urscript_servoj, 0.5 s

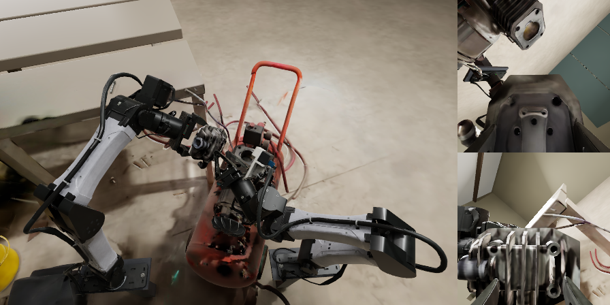R joints 64 63 28 50 38 41, 239 -54 775, 89 41 21, 41 -50 -76, 59. L joints -31 102 114 -68 47 -84, 286 -6 781, -4 -82 -57, 64 -46 61, 71. Camera -150 -43 1363, 56 -4 -83, -6 -100 0
servoj([1.1222, 1.1032, 0.4907, 0.8740, 0.6701, 0.7191]) # right
rq_move(92) # right
servoj([-0.5378, 1.7860, 1.9841, -1.1868, 0.8236, -1.4672]) # left
rq_move(59) # left

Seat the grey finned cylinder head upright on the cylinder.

servoj([1.1270, 1.1013, 0.5030, 0.8820, 0.6727, 0.7140]) # right
servoj([-0.5378, 1.7873, 1.9841, -1.1879, 0.8223, -1.4660]) # left
rq_move(173) # left
